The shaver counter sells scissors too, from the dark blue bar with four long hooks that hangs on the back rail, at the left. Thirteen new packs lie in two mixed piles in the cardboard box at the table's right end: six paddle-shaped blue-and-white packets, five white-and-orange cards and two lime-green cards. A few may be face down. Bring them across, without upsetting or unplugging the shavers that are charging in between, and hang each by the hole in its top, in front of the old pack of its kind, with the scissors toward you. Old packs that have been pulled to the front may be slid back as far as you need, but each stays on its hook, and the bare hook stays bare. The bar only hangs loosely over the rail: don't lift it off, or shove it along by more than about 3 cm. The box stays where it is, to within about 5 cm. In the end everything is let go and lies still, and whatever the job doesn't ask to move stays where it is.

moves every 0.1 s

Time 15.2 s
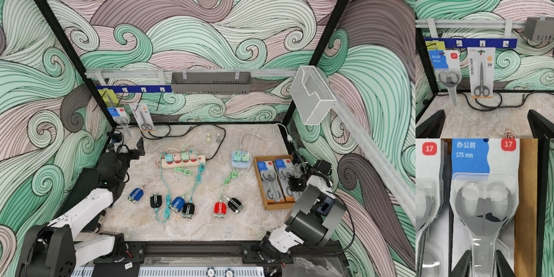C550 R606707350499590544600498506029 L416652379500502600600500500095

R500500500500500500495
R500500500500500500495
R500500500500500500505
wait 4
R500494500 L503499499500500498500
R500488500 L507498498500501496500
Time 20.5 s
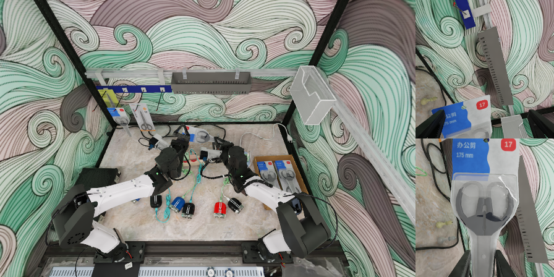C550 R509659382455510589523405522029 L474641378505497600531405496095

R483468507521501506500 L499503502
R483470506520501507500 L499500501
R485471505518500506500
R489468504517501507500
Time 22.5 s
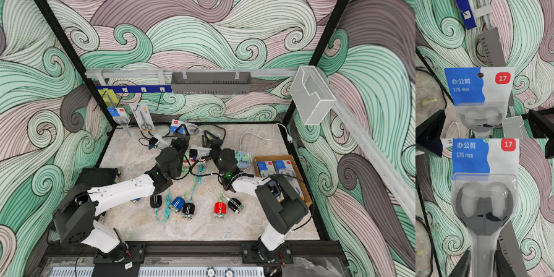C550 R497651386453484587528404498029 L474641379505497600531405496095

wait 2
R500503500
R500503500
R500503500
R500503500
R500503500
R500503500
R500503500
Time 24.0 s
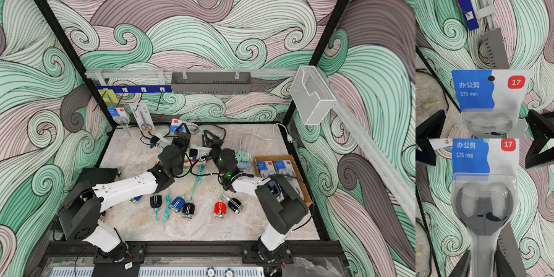C550 R498650386454483587530404497029 L474643382503499600532405498095

R500502500 L501498509
R500502500 L500498509501498501500
L501498508
L501498508
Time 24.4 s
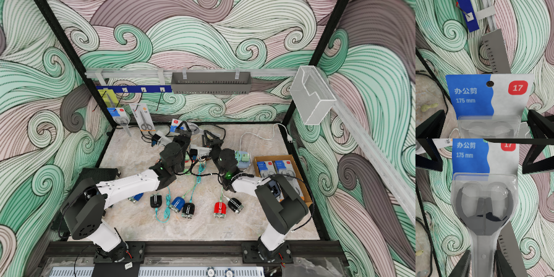C550 R498651386454484587529404498029 L474643384501498600532405498095

L501498507
L500497506
L501498504
L502499502
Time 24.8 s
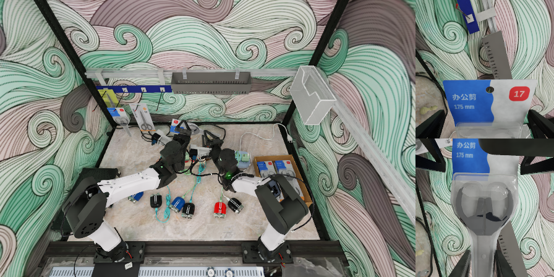C550 R498651386454484587529404498029 L473643386499498600532405499095

L502499502
L502499502
L501498501
L501498500
L501498500
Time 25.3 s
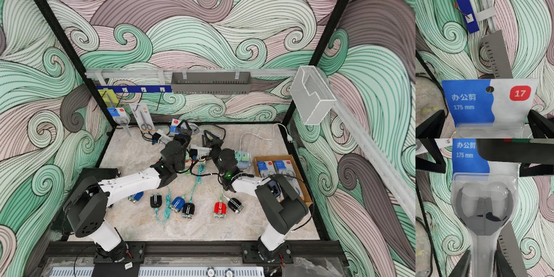C550 R498651386454484587529404498029 L474643386499498600534406499095

L500498500
hold
hold
hold
hold
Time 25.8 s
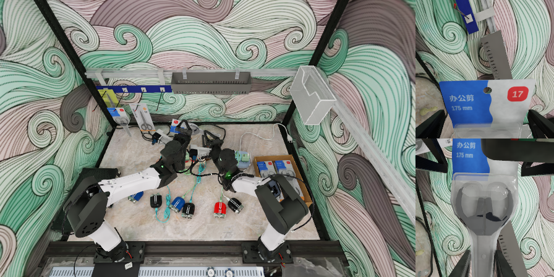C550 R498651386454484587529404498029 L474643386499498600534406498095

hold
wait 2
L501500500500499500495
L501500500500499500495
L500500500500499500490
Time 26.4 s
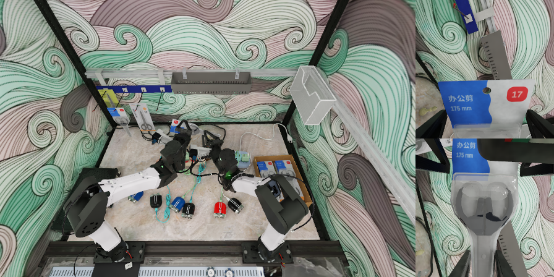C550 R498651386454484587529404498029 L474643387500498600533406498090

L500500500500499500490
L500500500500499500490
L500500500500500500490
L501500500500500500495
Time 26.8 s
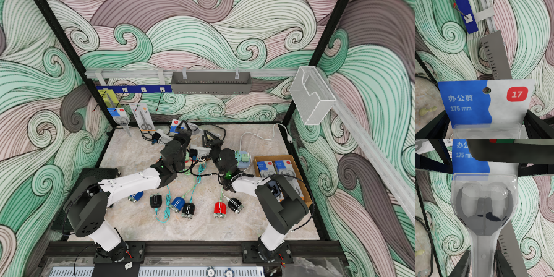C550 R498651386454484587529404498029 L474643387500498600533406498084

L501500499500500500495
L501500500500500500495
L500500500500500500505
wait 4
R500500500500500500518
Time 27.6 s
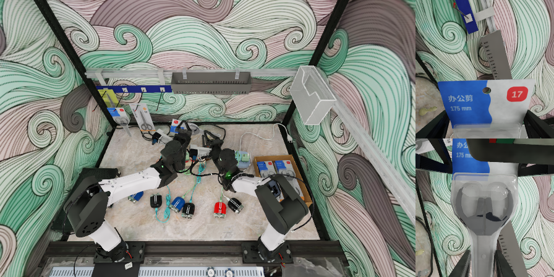C550 R498651386454484587529404498029 L474643387500498600533406498084

R500500499500500500518
R507501493500500500512 L498498504
R513503486 L495496507
R524503479496501500500 L487493513500500504500
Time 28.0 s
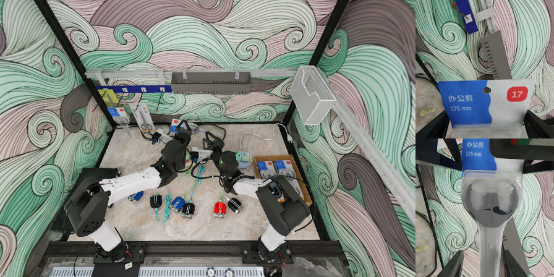C550 R499654383454487588528404500046 L473642388499497600534406498084

R531498475494502501500 L478492517500501507500
R527495482494502501500 L482494515499502508500
R529503487488503500500 L477493511499503512500
R531515491481504499500 L472489507500505516500
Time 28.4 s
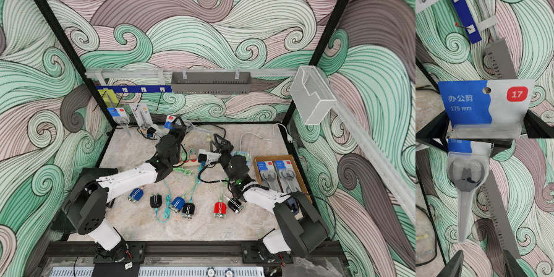C550 R509649377457488589530405502046 L466643394497499600542409500084

R527521493481503498500 L475486504501505514500
R529521493478504499500 L467486501501505517500
R529526493475505499500 L467490499500505520500
R526525494476505498500 L474496497499506518500
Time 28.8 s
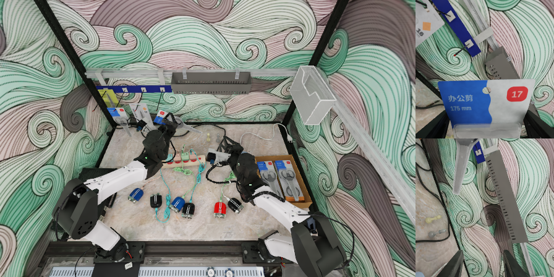C550 R519652374462504593531406516046 L454639396498498600556417499084

R528520492477506500500 L469496499499505520500
R529516492476507501500 L468496499499505521500
R526513493479506501500 L473497498499505519500
R527512492479507502500 L470496498499505520500
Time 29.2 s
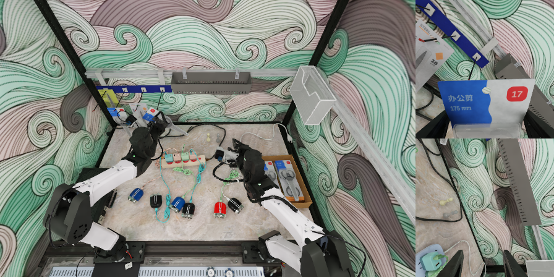C550 R529654372470520593534411530046 L443638399499499600570429500084

R528514490478508503500 L470495497499505521500
R525513491480507503500 L474496497499505518500
R526510489480508504500 L470495497500504520500
R528510488479509504500 L470495497500505521500
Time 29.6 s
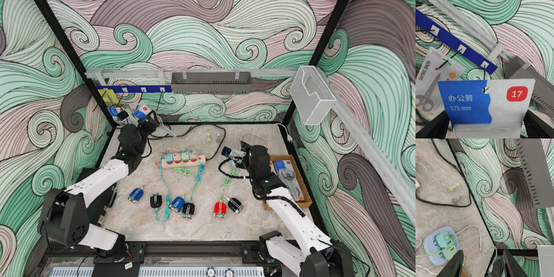C550 R538657371478536591540418542046 L432637400500500600582443500084

R524509489482508504500 L474496497500505519500
R525509487481509505500 L470496497500504520500
R526510486480510505500 L470495497500505521500
R523507488483509505500 L475494496500505518500
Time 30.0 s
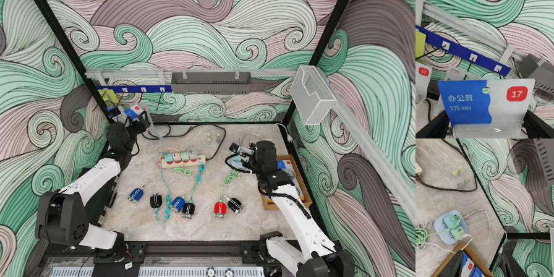C550 R547658368486549586548427548046 L420638402499502600592460501084

R525508487482510506500 L473497495501505520500
R527513486479511507500 L474499495502507522500
R521513488482509505500 L481498495502507518500
R520513488482510506500 L479508494502506518500
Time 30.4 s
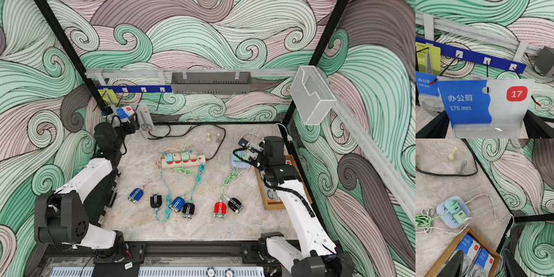C550 R555659366494560580558437552046 L409639403500504600598478501084

R519515486482510507500 L482517494502507518500
R519513488483510506500 L485519495502507516500
R520514488483511507500 L479521497502504515500
R519516487483511508500 L479522499503503513500
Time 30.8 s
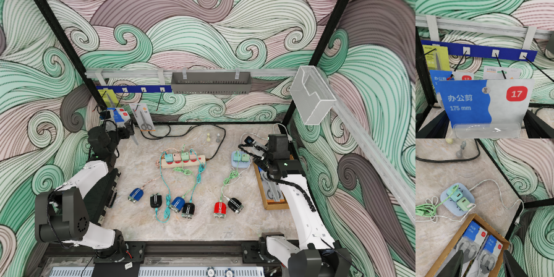C550 R562662364500570571567447552046 L401646402502506600600493498084

R518515488484510507500 L482520499503503511500
R520517487483512508500 L480519504503501508500
R522518486482514509500 L480515509504500506500
R526520485480517511500 L483508513505500504500
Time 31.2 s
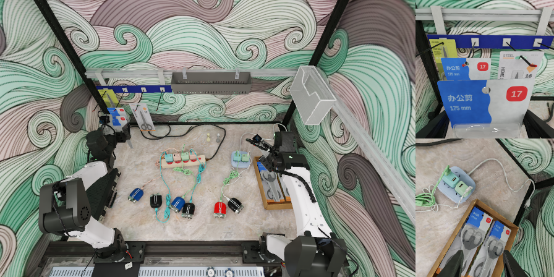C550 R570666362505580560578459548046 L393656405500508600600500500084

R526521483479518511500 L485501516505500502500
R525521482479518512500 L492489513506501501500
R524521482480518513500 L496480511507501501500
R524520481480519513500 L498480505507502501500
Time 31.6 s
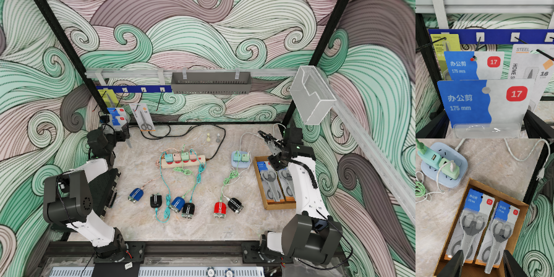C550 R580672360508589544590474536046 L390658409499507600600501501084

R522520481480519513500 L499485502506502501500
R519518482481518513500 L500490500504502501500
R516516483483516512500 L500491499504501501500
R512514484485514511500 L500491499504501501500
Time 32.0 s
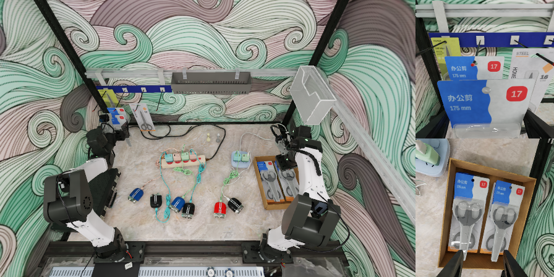C550 R589677357506595529597487521046 L390657409500506600600501500084

R504509486489509509500 L500491499504501500500
R502507487490507508500 L500492499503501500500
R501505488491506507500 L500495499
R503505490491506507500 L500497499
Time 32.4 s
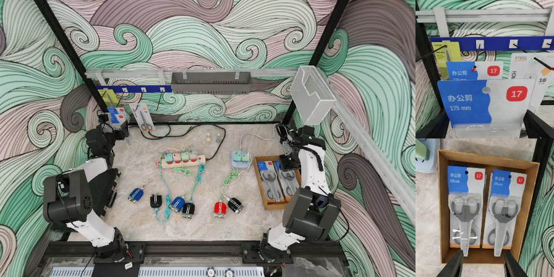C550 R592679356504597523599492513046 L390655409500504600600502499084

R503506489491506507500 L500497499
R503506489491505507500 L500498500
R502506489492505507500
R502506490492505507500
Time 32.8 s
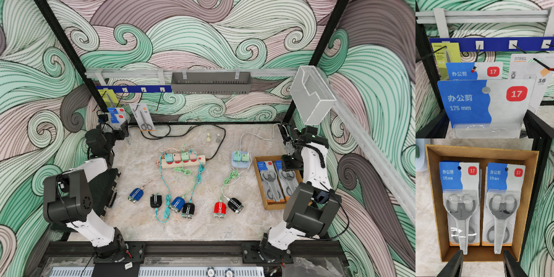C550 R594681355503598519600495508046 L390655409501503600600502499084

R499504491493504506500
R497503492494502505500
R495501492495501505500
R495501492495500505500
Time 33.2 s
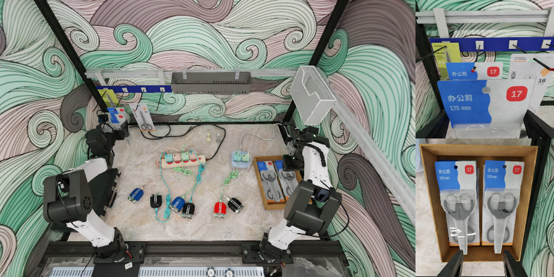C550 R595681355502599517600497505046 L390655409501503600600502499084

R495501493496500504500
R495501493496500504500
R495501494496500504500
R496501495497500503500
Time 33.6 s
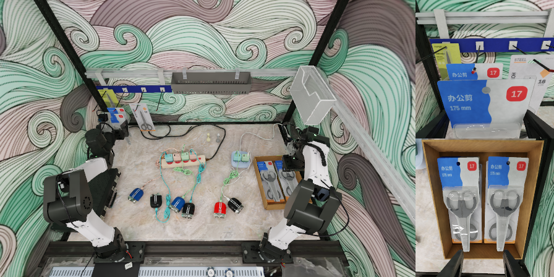C550 R595681354500599514600500505046 L390654409501503600600502499084

R498501497
R499500498
hold
hold
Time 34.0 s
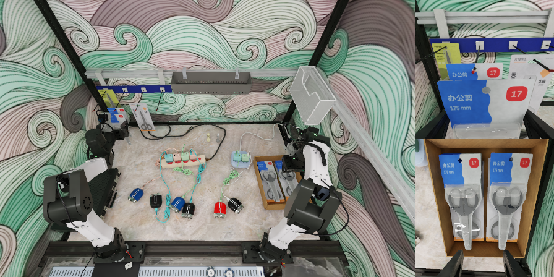C550 R594682353498599513600501505046 L390655409501503600600502499084

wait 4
R498503500502500499500 L499499501
R496507499504500500500 L497499503
R490517495509500500500 L494499508501499500500
R485523493515499500500 L491500512
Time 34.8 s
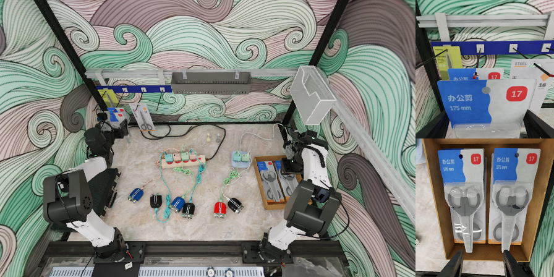C550 R592686351497599514600503505046 L389652410500501600600502500084

R481527494522499499500 L490505514
R482525501526499498500 L491512514498499500500
R489517509523499498500 L494517510497499500500
R493513514521499498500 L496517508497500500500
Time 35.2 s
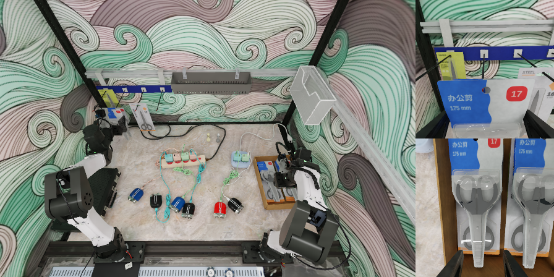C550 R586696345496596529600503506046 L387651413499500600600502501084

R495511516519499498500 L497515507
R493513509517499499500 L497513507
R493510508515499499500 L497513506
R495506509513499498500 L498513506
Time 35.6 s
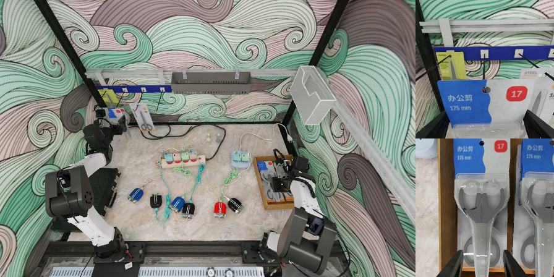C550 R583702345495592540600502507046 L387651414499500600600502501084

R497505509511499498500 L498514506
R498504508509500498500 L498514506
R498505506507500499500 L498515506
R498505505507500499500 L497515506
